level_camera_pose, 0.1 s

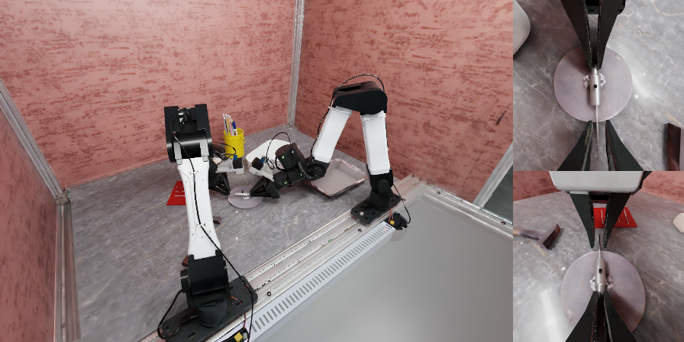R -11 534 671, -86 51 0, 0 0 100, 11. L -106 524 669, 52 86 -4, -3 -3 -100, 20. Camera 561, 0 55 84, 100 0 0
R497634418414551500500500600011 L474631417552586496497497400020

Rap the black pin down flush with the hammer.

R497633418414551500501500600000 L469625417550587500501499400031
